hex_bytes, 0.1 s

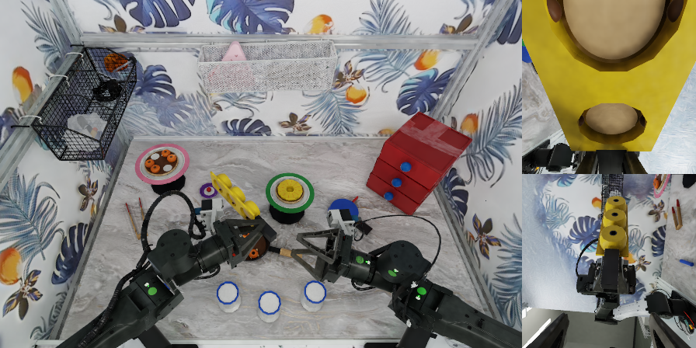R 82 576 274, -95 -7 31, -6 100 4, 76. L 2 574 316, 86 0 52, 0 -100 1, 22. Camera 874, 0 78 62, 100 -1 0

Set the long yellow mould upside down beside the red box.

81A80784E7D67F48122DA800800800800800800FFF
